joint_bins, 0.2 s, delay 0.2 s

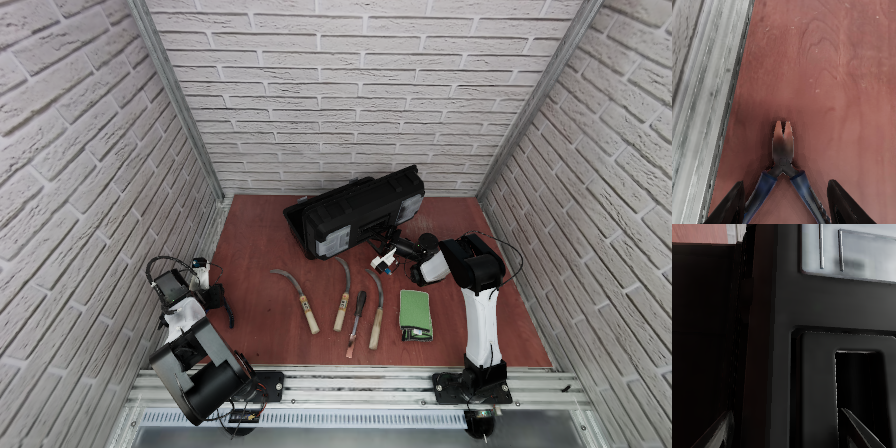R joints 15 130 54 88 -52 -88, 432 -51 146, 38 92 12, -16 -6 99, 70. L joints 43 70 30 -18 20 29, 248 454 73, 60 8 -79, 15 -99 1, 57. Camera -129 75 878, 64 -1 -77, 0 -100 2

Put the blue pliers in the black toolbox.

128 128 128 128 128 128 101 125 146 126 148 126 126 153
